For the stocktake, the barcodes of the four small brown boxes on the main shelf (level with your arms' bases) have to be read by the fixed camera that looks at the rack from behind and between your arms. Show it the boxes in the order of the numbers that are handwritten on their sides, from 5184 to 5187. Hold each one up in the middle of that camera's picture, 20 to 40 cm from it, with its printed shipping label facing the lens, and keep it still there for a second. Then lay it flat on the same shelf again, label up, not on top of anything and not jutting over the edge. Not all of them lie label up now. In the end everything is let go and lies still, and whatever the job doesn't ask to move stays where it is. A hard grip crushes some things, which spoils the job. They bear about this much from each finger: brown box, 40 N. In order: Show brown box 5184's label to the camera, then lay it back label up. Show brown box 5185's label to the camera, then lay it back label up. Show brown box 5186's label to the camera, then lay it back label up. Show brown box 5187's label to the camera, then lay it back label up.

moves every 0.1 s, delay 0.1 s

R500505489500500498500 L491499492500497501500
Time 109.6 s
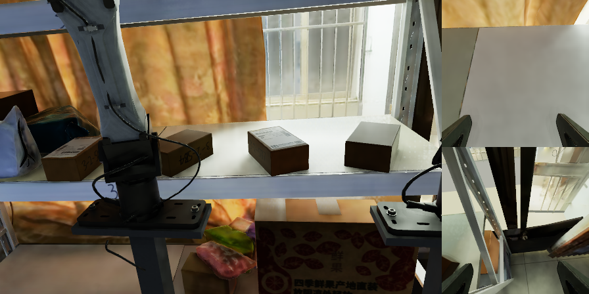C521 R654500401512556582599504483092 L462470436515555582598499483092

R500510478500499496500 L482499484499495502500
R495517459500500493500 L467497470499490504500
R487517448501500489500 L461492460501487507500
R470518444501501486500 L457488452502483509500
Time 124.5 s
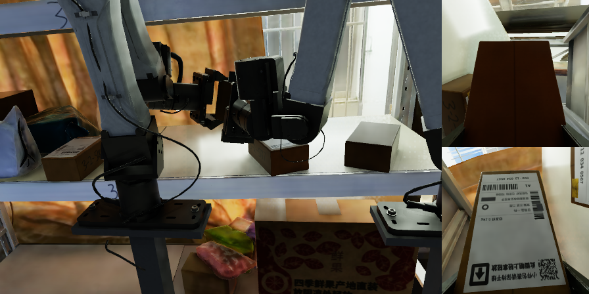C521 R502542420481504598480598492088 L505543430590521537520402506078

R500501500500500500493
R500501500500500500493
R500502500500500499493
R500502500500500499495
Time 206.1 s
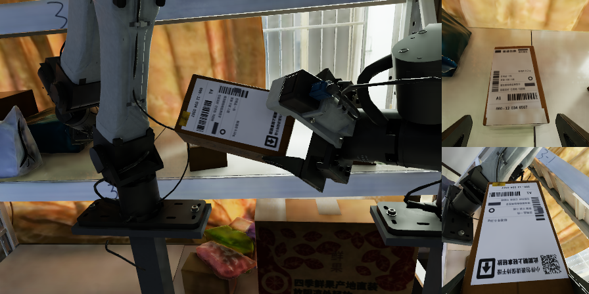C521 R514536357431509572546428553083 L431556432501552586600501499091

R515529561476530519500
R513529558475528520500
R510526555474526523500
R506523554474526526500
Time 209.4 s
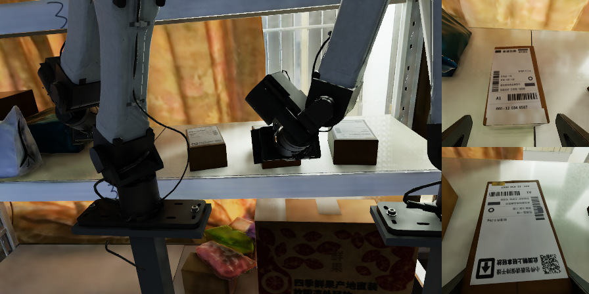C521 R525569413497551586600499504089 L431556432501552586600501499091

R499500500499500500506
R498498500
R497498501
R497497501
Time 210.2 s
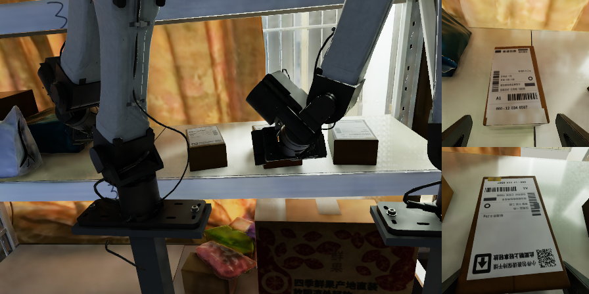C521 R526566410497553585600497505092 L431556432501552586600501499091

R487450490505500508500
R489451490505500507500
R493464493504501505500
R495475497503501504500
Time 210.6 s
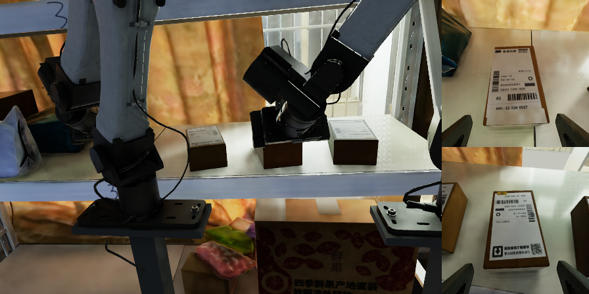C521 R526556406497553585600498505092 L431556432501552586600501499091

R498484498502501502500
R497486499
R494485500503500503500
R493486501503500504500
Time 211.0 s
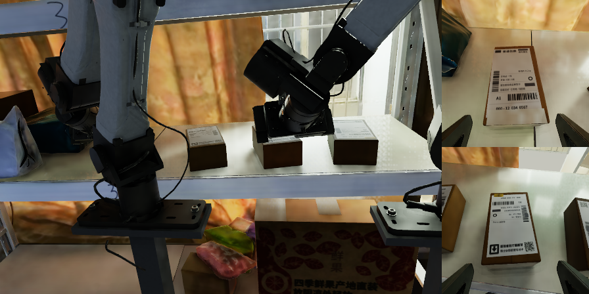C521 R528555406499553585600496504092 L431556432501552586600501499091

R492486501503500504500
R491486502503500504500
R491486502503499504500
R493489502502500503500
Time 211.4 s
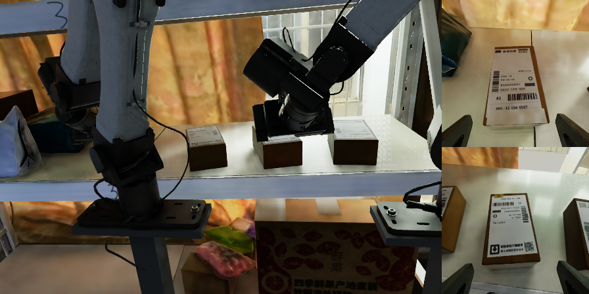C521 R527553406498552585600498504092 L431556432501552586600501499091

R496494501
R498497500
hold
hold
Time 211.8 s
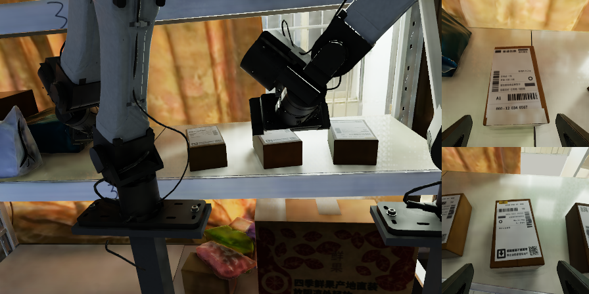C521 R526552406497551586600499503092 L431556432501552586600501499091

hold
hold
hold
hold
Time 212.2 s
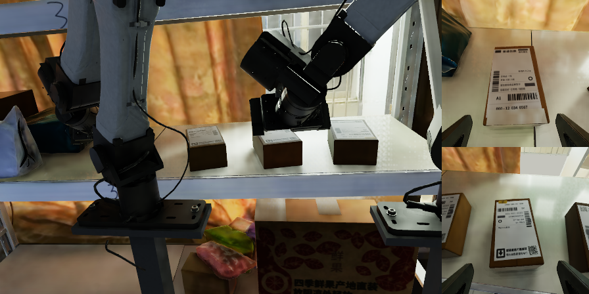C521 R526552406497552586600499503092 L431556432501552586600501499091

hold
hold
hold
hold
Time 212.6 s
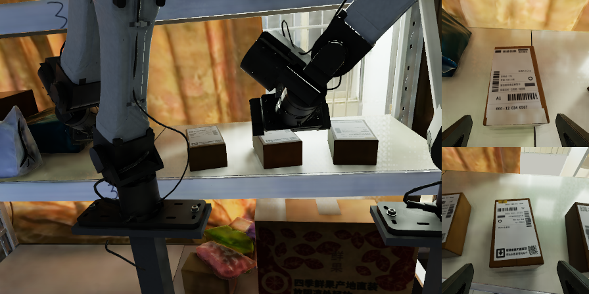C521 R526552406498552586600499503092 L431556432501552586600501499091

hold
hold
hold
hold
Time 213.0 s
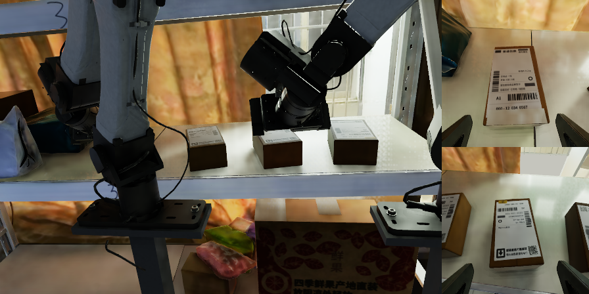C521 R526552406497552586600499503092 L431556432501552586600501499091

done
